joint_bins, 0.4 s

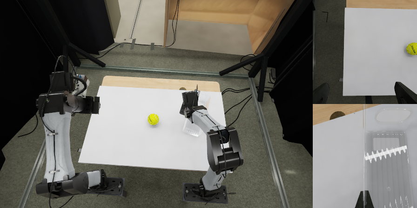R joints 15 102 63 -20 15 28, 420 -178 63, 54 -11 -83, -28 -96 -5, 3. L joints 12 78 98 -84 6 10, 278 293 304, 47 -1 -88, 1 -100 1, 92. Camera -80 -20 962, 50 3 -86, 7 -100 0

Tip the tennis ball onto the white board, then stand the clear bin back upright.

128 130 127 131 129 129 110 128 128 128 128 128 128 255
